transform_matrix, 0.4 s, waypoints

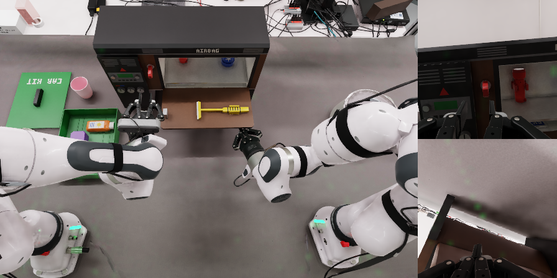R 378 -171 122, 89 25 -39, -38 87 -31, 1. L 422 185 296, 100 0 -1, 0 -100 -8, 33. Camera -57 0 1049, 39 -4 -92, -3 -100 3
right matrix: -0.260 -0.382 0.887 0.378 -0.428 0.869 0.249 -0.171 -0.866 -0.315 -0.389 0.122; gripper: 0.001
left matrix: 0.011 0.002 1.000 0.422 -0.075 -0.997 0.003 0.185 0.997 -0.075 -0.011 0.296; gripper: 0.033

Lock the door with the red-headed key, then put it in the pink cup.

right matrix: -0.250 -0.375 0.893 0.389 -0.426 0.871 0.246 -0.179 -0.870 -0.318 -0.377 0.205; gripper: 0.000
left matrix: 0.011 0.002 1.000 0.423 -0.075 -0.997 0.003 0.185 0.997 -0.075 -0.011 0.297; gripper: 0.034
